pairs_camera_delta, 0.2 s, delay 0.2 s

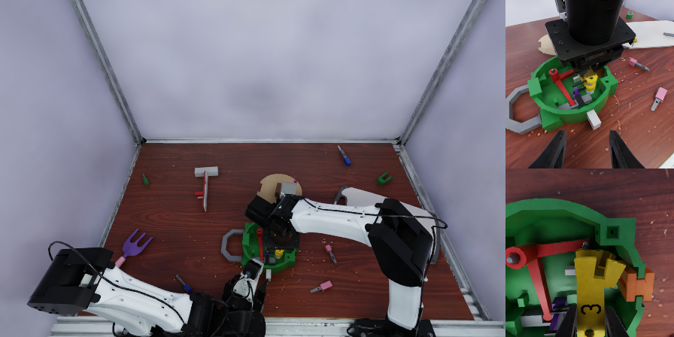R 83 227 860, 6 46 89, 100 3 -8, 23. L 13 294 746, 46 -30 83, 86 37 -35, 43. Camera 862, -2 -66 -75

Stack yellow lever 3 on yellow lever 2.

R: position x=-2 y=-1 z=+1 rotation rx=-0.9 ry=-0.7 rz=+0.0 grip=-23 | L: position x=+1 y=+0 z=-1 rotation rx=+0.0 ry=+0.1 rz=-0.1 grip=+1
